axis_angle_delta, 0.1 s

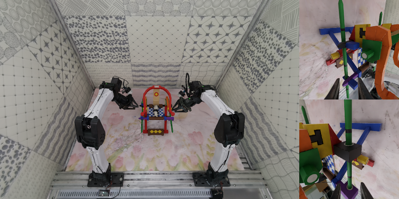R 372 -117 180, -1 71 -71, -1 -71 -71, 31. L 375 146 210, 5 -69 -72, -4 -73 69, 29. Camera -118 57 881, 64 -1 -77, 0 -100 0

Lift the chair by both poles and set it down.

right gripper: 3.1
left position: -0.3 -0.7 -2.2; rotation: -0.45 0.89 -0.12 4.6; gripper: 2.9
